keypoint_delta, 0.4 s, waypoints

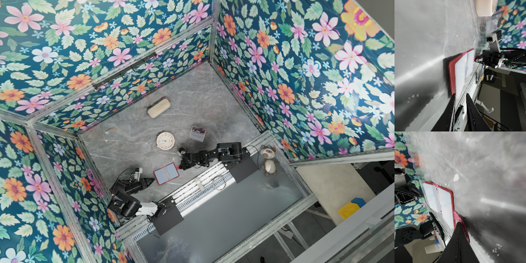R -118 1372 47, -68 66 -32, 60 75 26, 0. L -303 1343 -38, 78 51 36, 46 -86 21, 20. Camera 1388, 0 98 21, 100 0 0

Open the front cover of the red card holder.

R499490500490487497493495500 L500500500502496503498503501
